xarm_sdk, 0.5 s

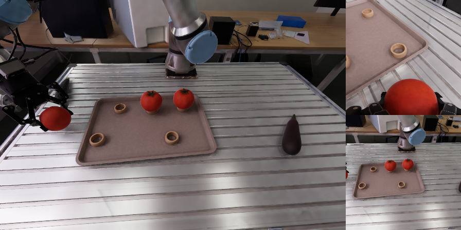R 369 -410 19, 33 51 -80, 83 -56 -1, 71. Camera 690 -90 369, -69 6 -72, 6 100 3
arm.set_servo_cartesian([369.1, -409.9, 19.0, -179.5, -37.1, 55.9])
arm.set_gripper_position(694)

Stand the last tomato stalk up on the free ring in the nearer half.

arm.set_servo_cartesian([345.4, -360.3, 57.7, -179.6, -7.9, 14.3])
arm.set_gripper_position(301)
